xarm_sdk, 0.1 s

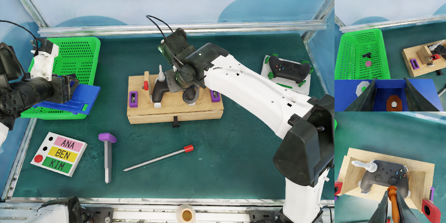R 405 -4 151, 47 13 -87, 27 -96 0, 15. L 343 317 246, 73 -14 -67, -19 -98 0, 52. Camera 2 6 708, 47 5 -88, 2 -100 -5
right.set_servo_cartesian([404.7, -4.1, 151.2, 179.8, -29.4, 15.5])
right.set_gripper_position(144)
left.set_servo_cartesian([343.2, 317.2, 246.1, 179.8, -47.8, -10.7])
left.set_gripper_position(488)

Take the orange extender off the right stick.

right.set_servo_cartesian([355.2, -14.3, 185.4, 180.4, -31.3, 16.7])
right.set_gripper_position(106)
left.set_servo_cartesian([343.3, 317.2, 246.2, 179.7, -47.9, -10.6])
left.set_gripper_position(430)
